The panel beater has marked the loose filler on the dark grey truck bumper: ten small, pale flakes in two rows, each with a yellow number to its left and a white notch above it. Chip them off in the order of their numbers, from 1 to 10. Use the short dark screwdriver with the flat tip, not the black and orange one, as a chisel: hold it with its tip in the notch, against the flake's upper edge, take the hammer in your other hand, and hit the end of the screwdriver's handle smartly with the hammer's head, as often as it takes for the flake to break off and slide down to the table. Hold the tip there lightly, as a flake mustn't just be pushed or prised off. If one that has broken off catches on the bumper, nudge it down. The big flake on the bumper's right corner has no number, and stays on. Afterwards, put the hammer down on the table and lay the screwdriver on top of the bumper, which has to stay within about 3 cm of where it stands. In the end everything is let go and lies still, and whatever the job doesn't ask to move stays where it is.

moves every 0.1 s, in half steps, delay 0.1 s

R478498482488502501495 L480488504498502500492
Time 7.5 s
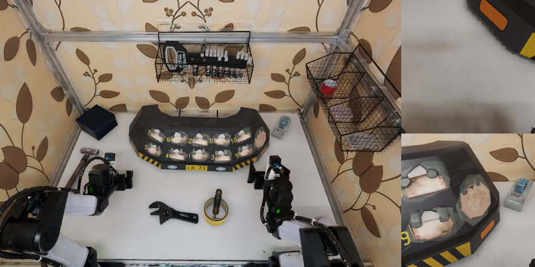C551 R557689366499518598600501501093 L415717373501558581600498500093

R454496464478506504495 L461476508498506502492
R430490440466510505490 L439458514496508502486
R427494432454518506492 L428436525500512502490
R437516424440526504489 L428434527498518502484
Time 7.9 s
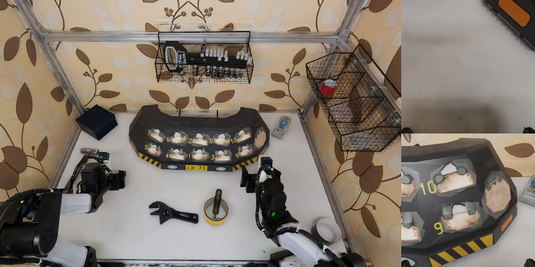C551 R545685361494524597600503506083 L407715373500561579600498501079

R446534415432532500493 L430444521494522503489
R457548406431534496490 L431462514490524503490
R461548403435536494494 L433468512488526503500
R465548403439536494492 L431480512486526503494
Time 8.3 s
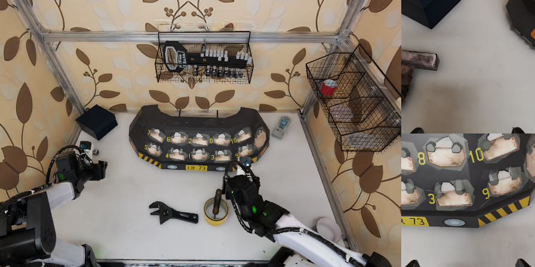C551 R527685349494551586600508502070 L392706378502562579600500498063

R463544405441536493495 L429490511486526501500
R470536410449534495493 L432494508486526499495
R472530416453532494495 L438494508488524499500
R479526428460526498495 L452492506490522499500
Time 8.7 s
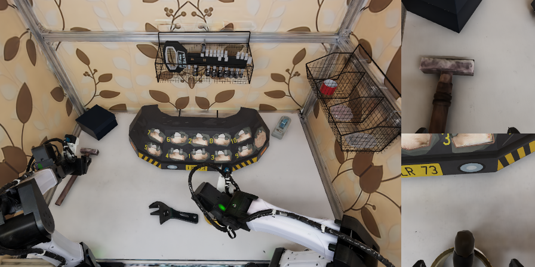C551 R514691337502574568599506491061 L377704381506567574600501491057

R482522435464522497500 L464492505492520499500
R491516449472516497500 L478494502494516499500
R494510460478512496500 L484494499496514496500
R506504473486508495500 L494496499498510496500
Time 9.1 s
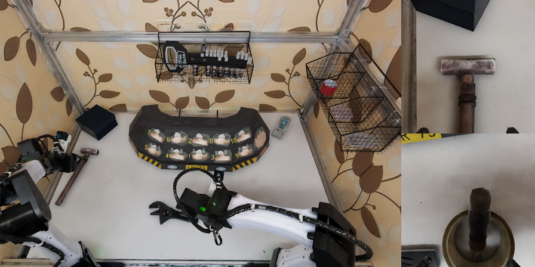C551 R508694329506584555598505482058 L370703382510570571599502484056

R510500481491506495500 L498494500500508496500
R513498487495504494500 L502494502502506496500
R511496489495502492500 L502492504
R511496491497502492500 L500490504
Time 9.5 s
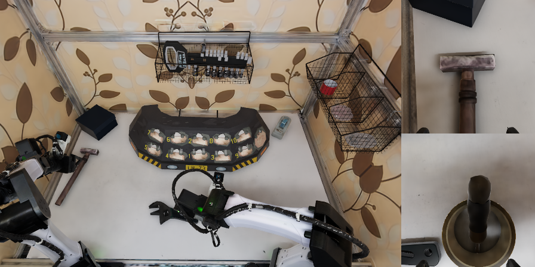C551 R508695328507586551598505480058 L370703382512571569598501482056

R509496491497502492500 L500490504
R507498493497502494500 L498492504
R508500497 L500494502
R506500499
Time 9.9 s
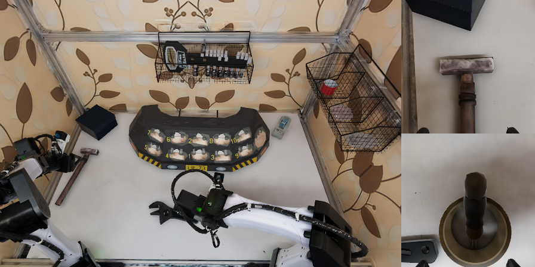C551 R509695327509586550598502479058 L370702382514570570598500480056

hold
hold
hold
hold
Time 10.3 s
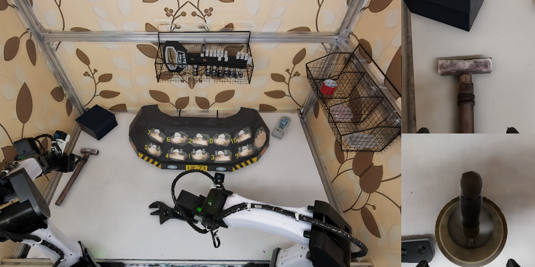C551 R509695326510586550598501479058 L370702382515570570598500480056

R505526514500498500474 L495526494500498502495
R513550527500498500474 L495550490500498502495
R515560527500496500486 L495558488
R515564529 L497568486498498500500
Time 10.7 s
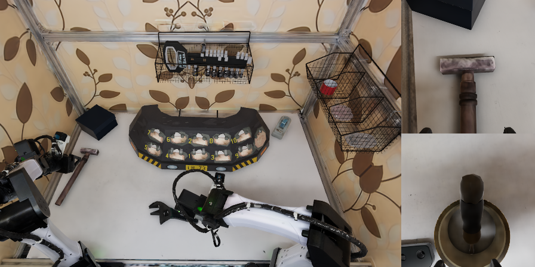C551 R510698328510586550598501478032 L369705382514570570598500481052

R500554526500494502500 L495558492
R498548526500494504500 L495550494502498504500
R498538518500494502500 L498538496
R497532516500494504500 L498532498502498504494
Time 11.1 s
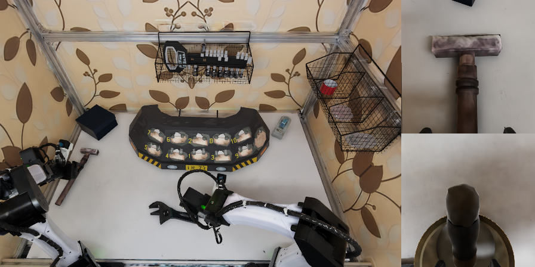C551 R512705332511586549598500478032 L369714380514571569598498481052

R497528514 L498528500504498504494
R501528512 L500532498
R503528510 L499534494
R503526508 L500530496
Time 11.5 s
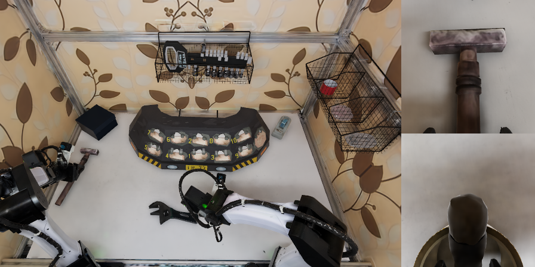C551 R512708334509586550598502479032 L369718380514570570598499481046

R505526508 L500526496
R505526508 L502526496
R505522506 L501524494
R504518504 L503518494
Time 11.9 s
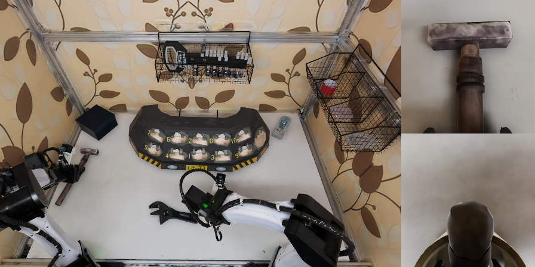C551 R512710335509586550598502479032 L368720380513570570598500481046

R504514502 L503514494
R506514499 L503512494
R506510499 L503512492
R502506500 L505512491
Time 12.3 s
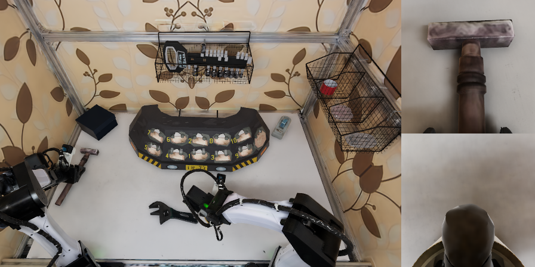C551 R512712335509586550598502480032 L368721381513569571598500482046

L503512494
L502506496
hold
hold
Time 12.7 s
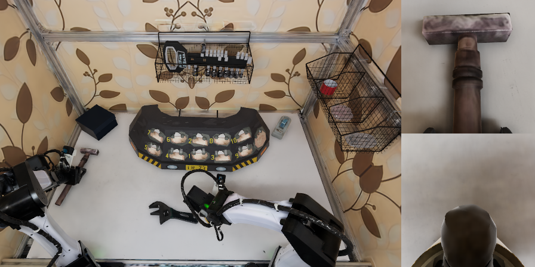C551 R512712335508586550598502481032 L369722380513570571598500482046

hold
R502500500500500498468 L500502498498500500460
R502500500500500498468 L500502498498500500460
R502500500500500498476 L500502498498500500473
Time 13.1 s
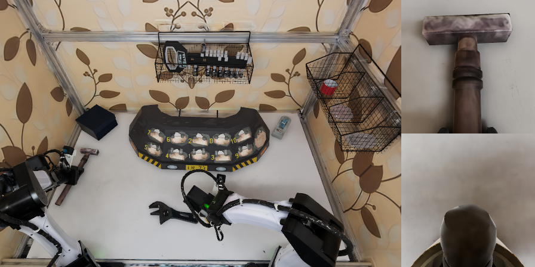C551 R512712335508586550598502481025 L369722380513569571598500482023

R502500500500500498476 L500502498498500500479
R502500500500500498476 L500502498498500500479
L500502498498500500479
R500486500502500500490 L500474498503504508490
R500472498504498500490 L500448498507508515490
R500454500508496499490 L521414490516514525490
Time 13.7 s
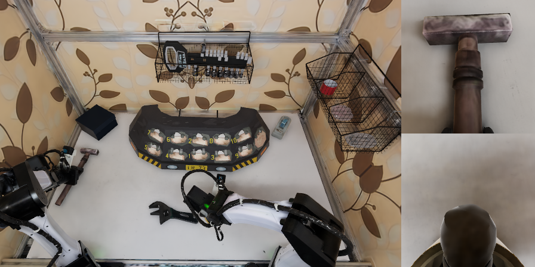C551 R512712335508586550598502481024 L369722380513570571598501481021

R498438502512494499490 L543380486523520534490
R493426511518492502490 L569354486534526539490
R487420515522490502490 L580334499544530542490
R484420522528488501490 L589326504550532544490
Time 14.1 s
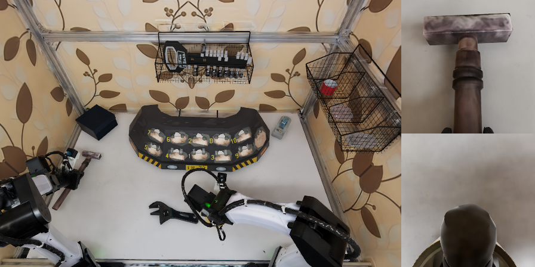C551 R513708335508586551599501483024 L376714371510571569596511476021

R482420526532486501490 L590332500550530544490
R479420530534484503490 L590336494548528542490
R475420534537484505490 L587340490548526540490
R471418537537484507490 L587338488548524540490
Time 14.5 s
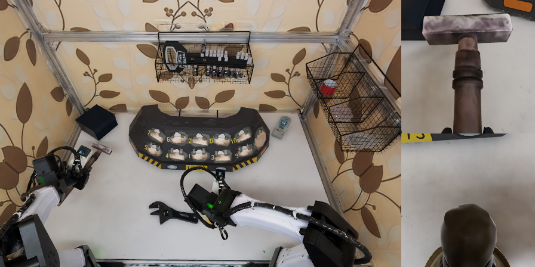C551 R512701337506581559599500490024 L391696367509562578588532464021

R469420537539484506490 L587338486548522538490
R469418537539484508490 L589338484548522538490
R469418537539486508490 L587336482550520536490
R471420535539486508490 L583326482551518535490
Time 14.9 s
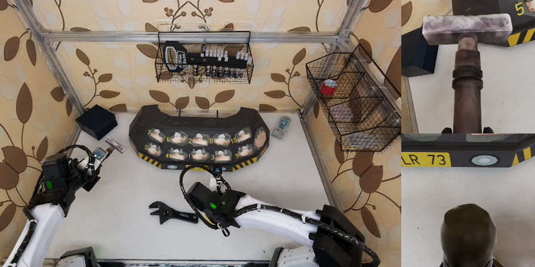C551 R510695340501573568600501498024 L408682361512555582574550455021

R473422535539486508490 L579306485557516535490
R475422532539486508490 L577290487563514532490
R477422532539486508490 L575284485565510528490
R477420532539488510490 L573286481565508524490
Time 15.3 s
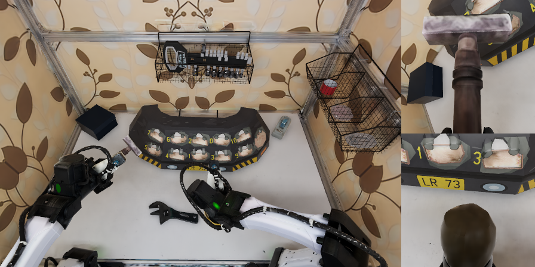C551 R507688344495565576600500507024 L424669355517550585554567449021

R477418534539488510490 L568288478562506520490
R477418532537488511490 L558294479562504514490
R477418530537490513490 L551302483559500509490
R482424528533492513490 L537322489553496503490
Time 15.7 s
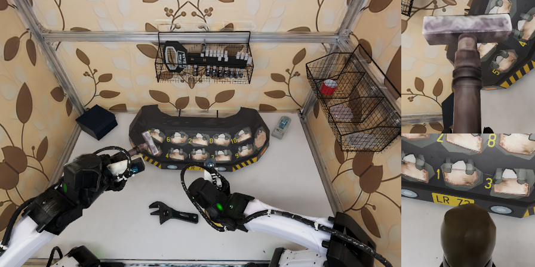C551 R504683346488555582599498516024 L440652350523541588531583453021

R484428526532494515490 L527334489548494498490
R488432521526498516490 L509352493543492488490
R490436517524498516490 L500362496539490482490
R491442515520500516490 L490378499534490477490
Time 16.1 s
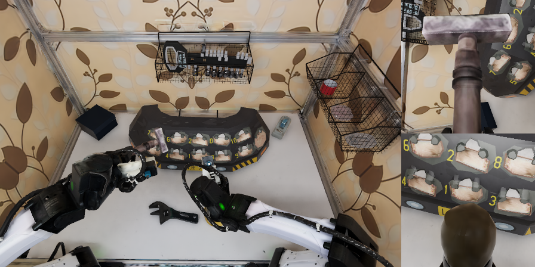C551 R503679349484549586598496520024 L448642348524535591516590460021

R495446513518502516490 L488386501532490473490
R497452510516502517490 L488392501529492469490
R497454508514504517490 L490394501529492467490
R497454508514504517490 L492394499529494465490
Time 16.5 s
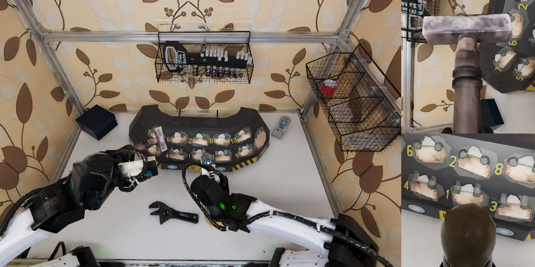C551 R502678349483547587598495521024 L448641348521534591513592462021

R497458506511504515490 L492392501529494465490
R497470506509502511490 L494400501527494465490
R496482504507502507490 L494414501525496468490
R496490502 L500436502520498474490
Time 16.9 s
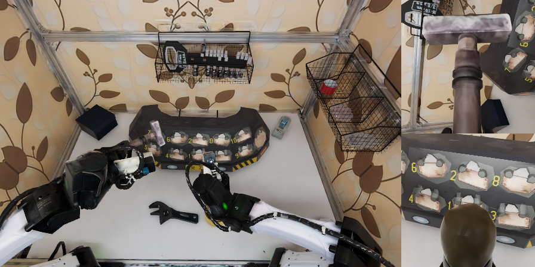C551 R502673350482542589598500520024 L446634347521528594518593468021

R498496500 L504458504514498481490
L511474507509500485490
L511484505505502489490
L511492505503502494490
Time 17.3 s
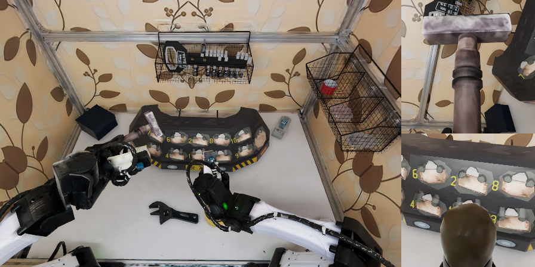C551 R502672350482540590598501519024 L446628347521520596526593474021

L508498503
L506504501
L504506502
L504508500
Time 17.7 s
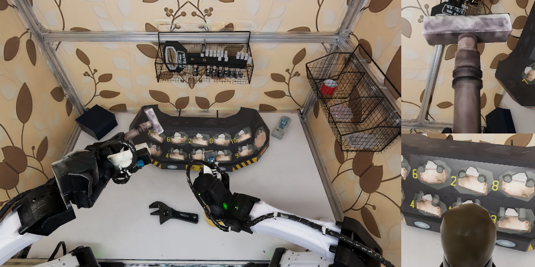C551 R502672350482540590598501519024 L446626348522518596529593476021

L504508500
L502508500
L502508500
L502506500
L500506500
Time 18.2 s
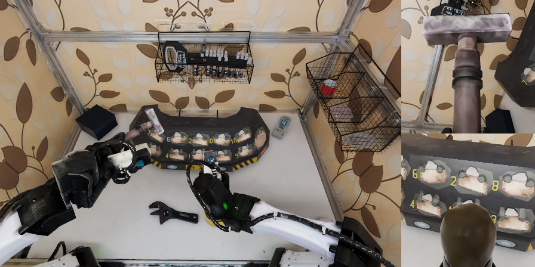C551 R502672350482540590598501519024 L447626348523518596529593476021

L500506500
L500506500
R490504539504490502490 L530496537505504512490
R479508578511478505490 L559488577512510521490
R468512611515468509490 L588474606519516528490
R450516615519458508490 L599456615525520530490
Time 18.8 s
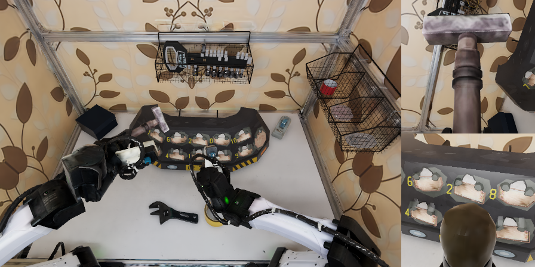C551 R503673358481538590598501520024 L452629355523520595522594475021

R437504604521452512490 L596434600528524523490
R433490597526450516490 L584404587536524515490
R437472580526456516490 L567396568537520509490
R438456570528460518490 L554406557535518507490
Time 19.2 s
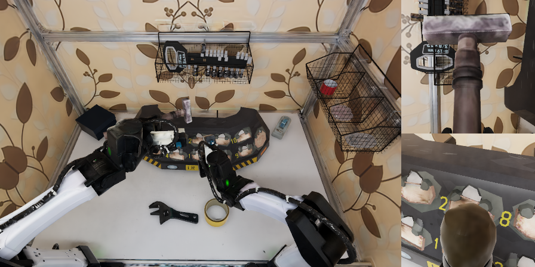C551 R501682375469537588594501533024 L468631373529522593502597477021

R445446551526466518490 L538424541529514505490
R454454542524470516490 L529434533522510504490
R466464525517478510490 L516442519518506500490
R473470515513484509490 L505442508516504499490
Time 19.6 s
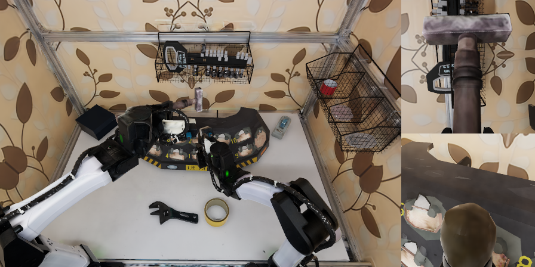C551 R497680383458529586590503543024 L476627380534517592495599484021

R477470508511488507490 L496444500516502495490
R479472508511490507490 L492444499516500495490
R481474508511490507490 L492446499513500493490
R482476506509492507490 L492446499513500493490
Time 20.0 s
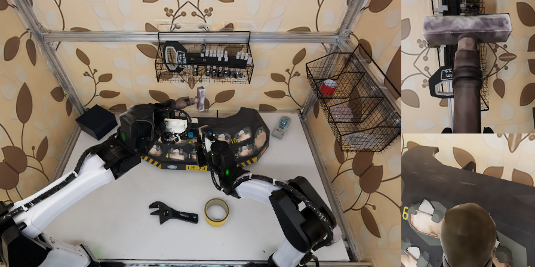C551 R496679384455527585589503546024 L477627381536516592493599485021

R486480505507494505490 L492450499511500493490
R492486505504496504490 L494462499509500493490
R496494502 L496480498506500495490
L498494496
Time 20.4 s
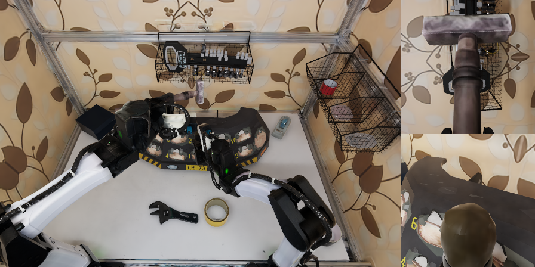C551 R494676384451523584587503549024 L476620381536510593497600491021

R502504500 L498502496
R502504500 L498502496
R502504500 L498502496
R502504500 L498502496
R502504500 L498502496
R502504500 L498502496
L498504498
R502504500 L498504498
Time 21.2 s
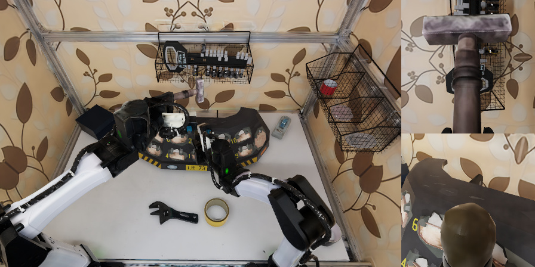C551 R493675385451522584587504549024 L476619381536509593497600492021

L500508500
R502504500 L500508500
L500510500
L500510500
R505508506 L500510500
R509514511 L500508500
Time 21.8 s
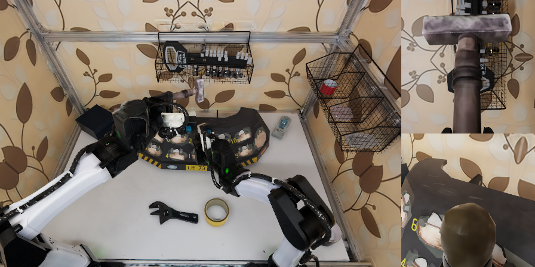C551 R494675385451522584587504549024 L476619381536508593498600492021

R507518515 L500506502
R501514514
R495506511
R493496511506496503490
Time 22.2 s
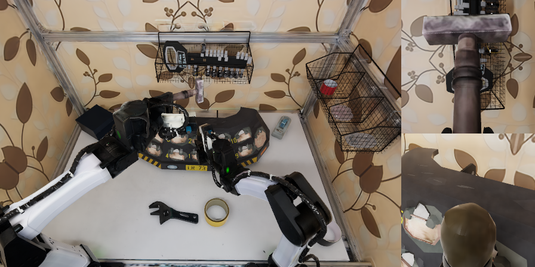C551 R496680387453526584588503548024 L476620381536509593497600492021

R493490509506498503490
R497492508506498503490
R497496506
R498502504
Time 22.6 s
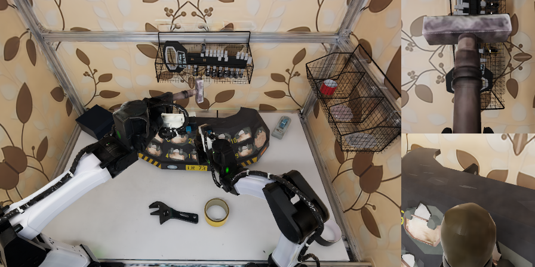C551 R495680387451524584587504549024 L476620381536509593497600491021

R498506500
R498510498
R499512494
R499516490
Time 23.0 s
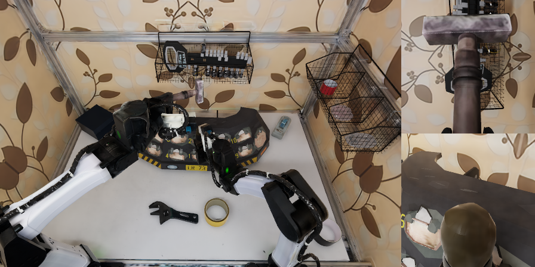C551 R494680388451523584587504550024 L476620381536509593497600491021

R499518488
R501520484
R501520488
R503518488
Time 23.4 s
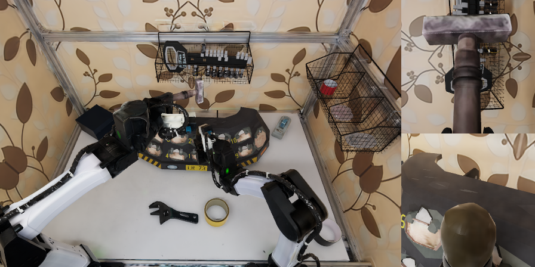C551 R495680388451522584587504550024 L476620381536509593497600491021

R501518490
R501518490
R501518490
R501518490
R501518490
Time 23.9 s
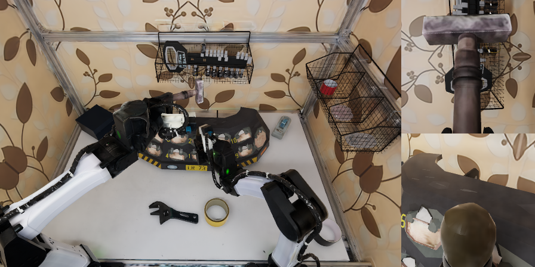C551 R495680387451521584587504550024 L476620381536509593497600491021

R501518492
R501516494
R502514496
R502514498
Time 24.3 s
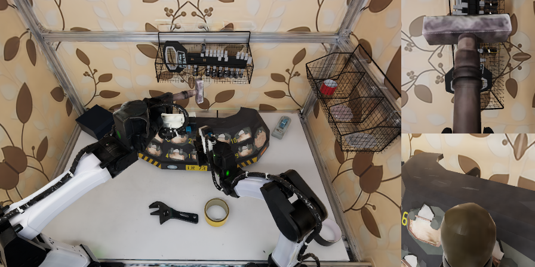C551 R495681386451520585587504550024 L476620381536509593497600491021

R502514498
R502514498
R502512498
R502512498
R502512498
R502512498
R502512500
R502512500
R502512500
R502512500
R502510500
R502510500
R502510500
R502510500
R502510500
R502510500
R502510500 L505636491
R502510498 L508772481
R502508498 L508756481
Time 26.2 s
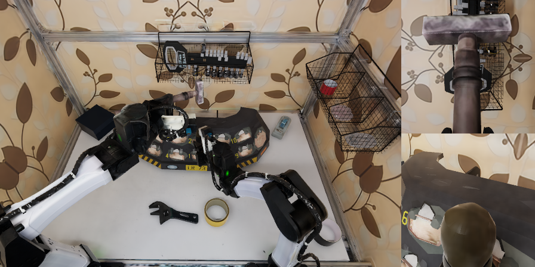C551 R494681386451521585587504550024 L475628380536507593499600493021

R502510498 L507652491
R502504500 L512458501513500491490
R493456511517500508490 L508390497517502490490
R491444515521502510490 L506360497515502493490
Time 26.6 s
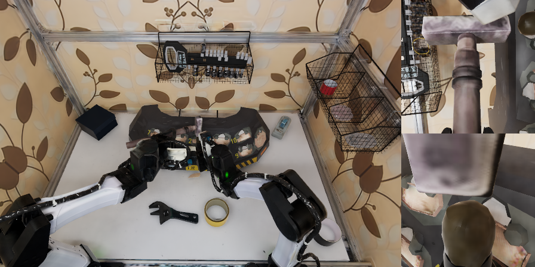C551 R495689384452532582587504550025 L475657380534516592494599485021

R493446515519502510490 L503350494512502495490
R495446514519502510490 L497360490506502499490
R496446516519502510490 L495380488
R493446515519502510490 L495404488497502508490
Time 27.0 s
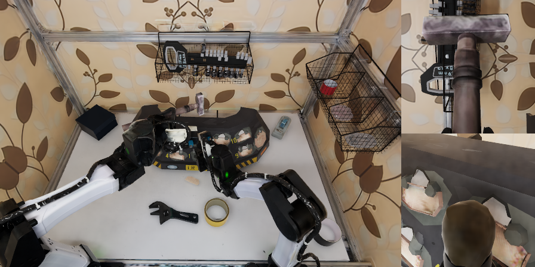C551 R495689384452532582587504550024 L476633382535507593501600493021

R493448515519502510490 L497422488495502511490
R495452513517500510490 L501462490493502511490
R495462509513500509490 L505496493493502511490
R494480503507498505490 L508528497491502513490
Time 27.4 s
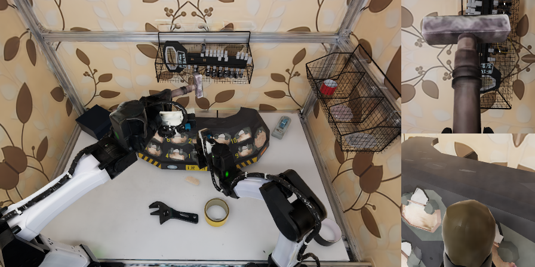C551 R495684386453525585588502548024 L475616380535504594503600495021

R494496497 L510536499491502513490
R496502496 L510526499493502511490
R498506496 L510520499495502509490
R498506496 L508516499497502506490
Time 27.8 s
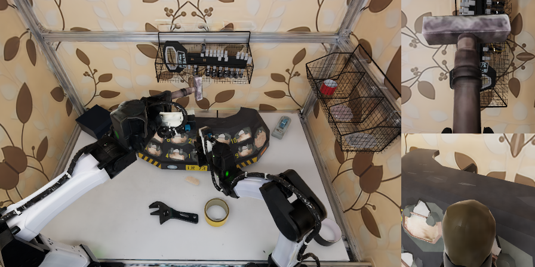C551 R495682387453522585588502548024 L475618380535508593500600492021

R498506496 L504510500
R498506496
R498506496
R498506498
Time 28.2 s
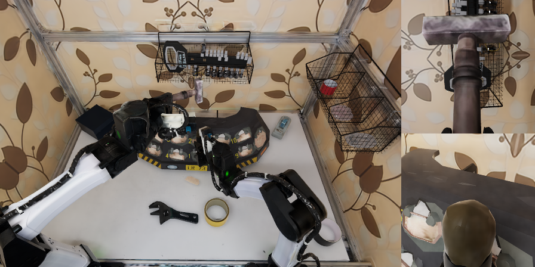C551 R495682387453522585588502548024 L475620381535510593497599490021

R500506498
R500504498
R500504498
R500504498
R500504498
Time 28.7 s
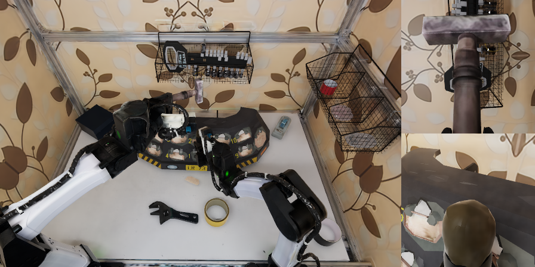C551 R495682386452522585587503548024 L475620381535510593497599490021

hold
hold
hold
hold
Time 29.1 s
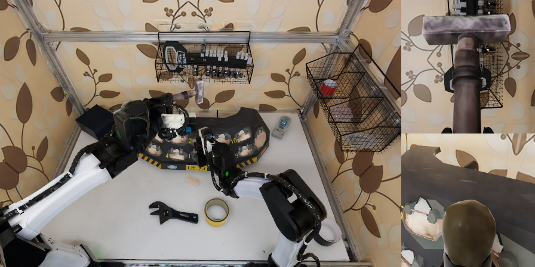C551 R495683386452523585587503548024 L476620380535510593497599490021

L500496500
L500494500
L500494500
R495466494498500502490 L494472505
R489434489 L489450511498500500490
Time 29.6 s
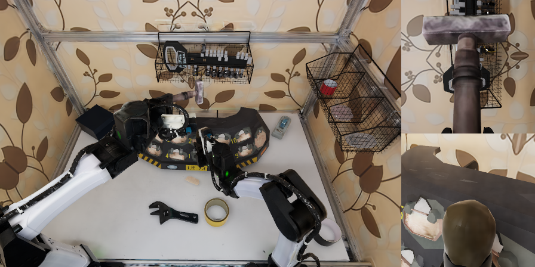C551 R495683386452523585587503548024 L476621380535511593496599490021

R495404509497500506490 L494428541492500501490
R501382528499500508490 L500418568486500499490
R508408543495500509490 L500446584482500502490
R512448545488500503490 L498492583476500506490
